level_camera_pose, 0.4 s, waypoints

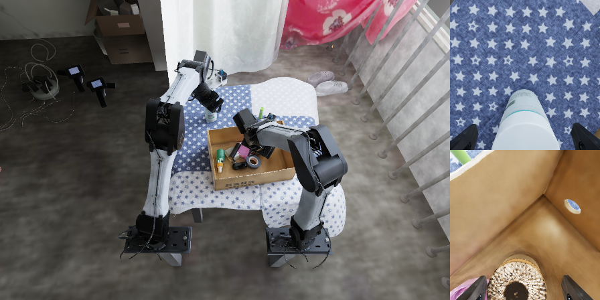R 161 858 547, 28 86 43, 84 -1 -54, 72. L -39 811 712, 26 94 24, 70 -2 -71, 89. Camera 901, 2 85 52, 100 -2 0
R540714387528586543584499446072 L490703428526594524570498429089

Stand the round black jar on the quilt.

R540716387527587541585499447013 L489693423525595517570495429089
